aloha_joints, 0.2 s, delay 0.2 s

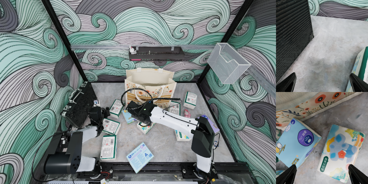R joints 57 115 98 -59 22 80, 295 24 121, 45 -3 -89, -41 -89 -18, 93. L joints 1 85 25 31 -14 -5, 379 344 82, 85 23 -47, 25 -97 -3, 94. Camera -58 59 802, 65 0 -76, 0 -100 0
[0.019, 1.482, 0.435, 0.538, -0.238, -0.088, 1.00, 0.989, 2.013, 1.707, -1.032, 0.387, 1.404, 0.99]

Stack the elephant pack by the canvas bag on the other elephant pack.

[0.019, 1.482, 0.435, 0.538, -0.238, -0.088, 1.00, 0.913, 2.186, 1.907, -1.331, 0.122, 1.683, 1.00]
